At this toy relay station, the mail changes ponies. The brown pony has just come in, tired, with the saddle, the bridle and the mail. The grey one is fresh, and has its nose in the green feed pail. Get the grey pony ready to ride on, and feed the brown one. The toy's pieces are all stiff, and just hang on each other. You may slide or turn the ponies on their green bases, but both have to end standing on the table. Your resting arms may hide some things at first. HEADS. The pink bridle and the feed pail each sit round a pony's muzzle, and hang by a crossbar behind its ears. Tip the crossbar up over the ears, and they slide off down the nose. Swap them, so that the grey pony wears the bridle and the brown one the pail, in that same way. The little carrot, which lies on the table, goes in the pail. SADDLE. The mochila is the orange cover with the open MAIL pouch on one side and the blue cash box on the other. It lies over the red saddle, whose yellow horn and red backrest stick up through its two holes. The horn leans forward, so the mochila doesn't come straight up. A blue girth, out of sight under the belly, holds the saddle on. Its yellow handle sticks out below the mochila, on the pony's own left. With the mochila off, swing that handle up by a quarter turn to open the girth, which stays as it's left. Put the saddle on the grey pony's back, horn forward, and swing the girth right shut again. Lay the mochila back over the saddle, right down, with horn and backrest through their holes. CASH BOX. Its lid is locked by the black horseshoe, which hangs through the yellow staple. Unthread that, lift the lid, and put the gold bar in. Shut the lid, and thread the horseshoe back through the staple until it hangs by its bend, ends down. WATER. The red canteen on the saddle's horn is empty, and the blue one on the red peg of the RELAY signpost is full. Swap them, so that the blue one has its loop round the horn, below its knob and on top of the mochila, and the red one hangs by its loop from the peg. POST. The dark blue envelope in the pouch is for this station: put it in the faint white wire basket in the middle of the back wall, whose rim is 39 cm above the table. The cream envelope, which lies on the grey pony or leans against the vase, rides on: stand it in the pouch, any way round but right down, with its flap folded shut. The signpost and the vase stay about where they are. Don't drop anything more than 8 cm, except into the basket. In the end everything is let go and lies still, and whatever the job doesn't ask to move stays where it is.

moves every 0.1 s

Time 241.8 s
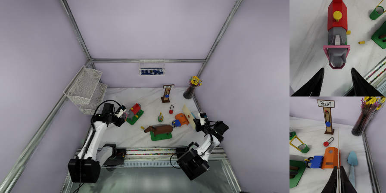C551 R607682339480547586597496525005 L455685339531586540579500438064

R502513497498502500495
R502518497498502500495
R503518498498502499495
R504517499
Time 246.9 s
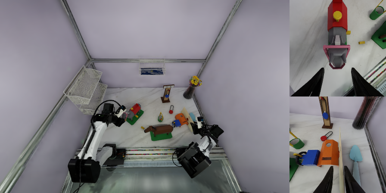C551 R608697338481549585597498523023 L455684339531586540579500438064

R502499501
hold
R502496495
R504492488
R505486479
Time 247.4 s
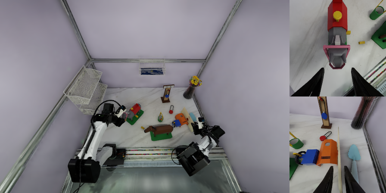C551 R609696337483549586598497521023 L455684339531586540579500438064

R503482473
R498478477497500501500
R493475484494501504500
R488475496492504505500
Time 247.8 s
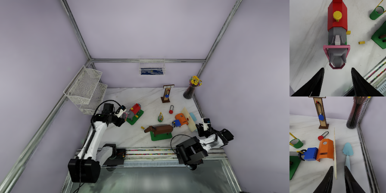C551 R614688331488550586599496516023 L455684339531586540579500438064

R491477503489509507500
R492483507486514511500
R499486508484520513500
R506489510482526514500
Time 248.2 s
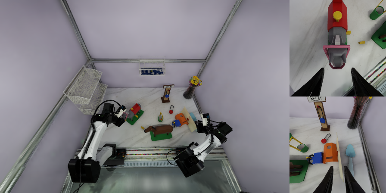C551 R609680334489557581599503511023 L455684339531586540579500438064

R510490511482530512500
R511491510482532510500
R512492509483534509500
R512494508483536507540
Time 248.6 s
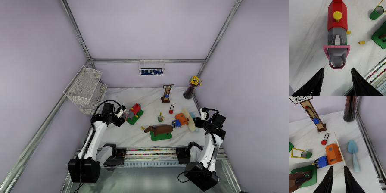C551 R606677338496570572598515491032 L455684339531586540579500438064

R511496507484536506540
R509498504485536504540
R508499501486537503523
R504502498487537502514
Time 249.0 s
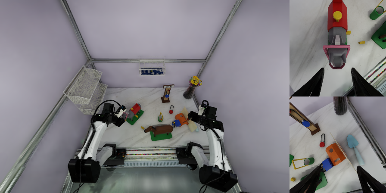C551 R603677342505580560591520465084 L455684339531586540579500438064

R501504497488537501500
R497507494489537499500
R495508493490537498500
R491511491491537497500
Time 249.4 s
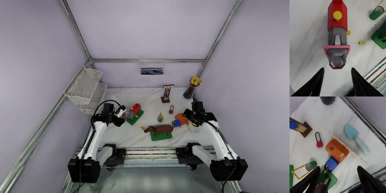C551 R596682343515589543578516440085 L455684339531586540579500438064

R489512490492537496500
R485513489494536495500
R483515490495536494500
R493510492498529493500
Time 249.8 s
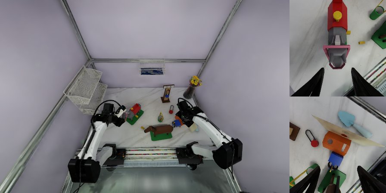C551 R585689341524593528560509420085 L455684339531586540579500438064

R492510493499527493500
R491508495500525493500
R486509496499522493500
R494505497499517493500
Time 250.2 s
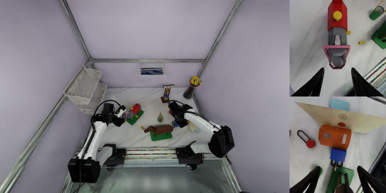C551 R578694340529594519542505409085 L455684339531586540579500438064

R501505498500514493500
R505505499500512493500
R504508500499509493500
R504508501498507494500
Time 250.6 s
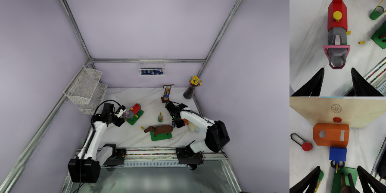C551 R576698340532594513530503405085 L455684339531586540579500438064

R503505502499506495500
R502503502500504495500
R502503503500504495500
R502504502500503495500
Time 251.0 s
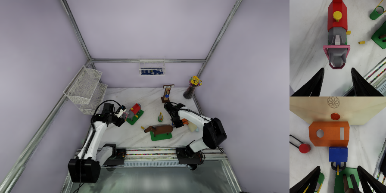C551 R575701341533594510525502403085 L455684339531586540579500438064

R501504502499503495500
R502502501500502495500
R504499501500501495500
R505497500500500495500
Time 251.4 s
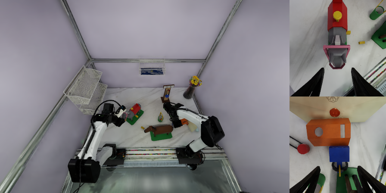C551 R574703341533594509522502403085 L455684339531586540579500438064

R506496499500499495500
R506496499499499495500
R507496499499499494500
R507496499499499494500
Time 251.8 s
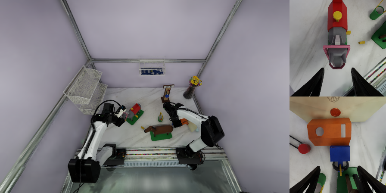C551 R574702342533594509522502402085 L455684339531586540579500438064

R507497498499499495500
R507498497499499496500
R505498498500500497500
R503499499
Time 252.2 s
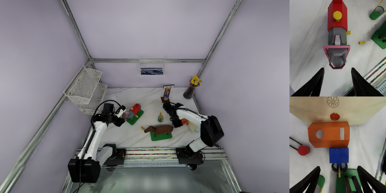C551 R575702342536593509523501403085 L455684339531586540579500438064

R502499499
hold
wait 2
R505510499499500499500
R511520498498500498500
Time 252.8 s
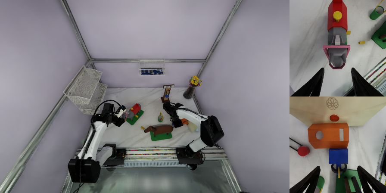C551 R576702341537592509523500403085 L455684339531586540579500438064

R511520499
R510522502
R507521506501499500500
R507522506
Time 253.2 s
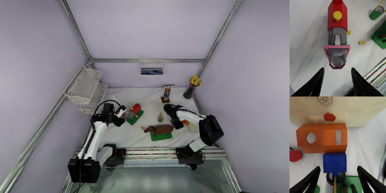C551 R579708340539592507522497403085 L455684339531586540579500438064

R506521506
R505518507
R505515507
R505514506
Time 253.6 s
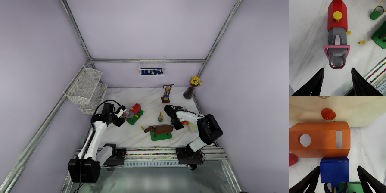C551 R581712340539592507523498403085 L455684339531586540579500438064

R504512505
R500509505
R497505506501499501500
R496503506
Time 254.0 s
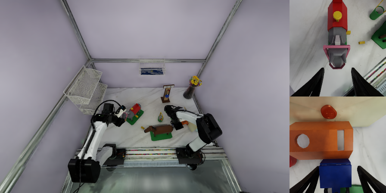C551 R581713341539592507523498403085 L455684339531586540579500438064

R497502506
R497502506
R497502506
R497502506
R497502506
R497502506
R498502505
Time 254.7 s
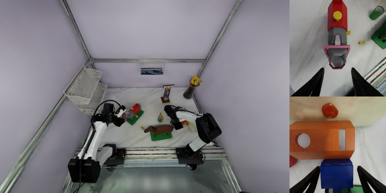C551 R580714342539592508523498403085 L455684339531586540579500438064

R499501504
R499500502
hold
hold
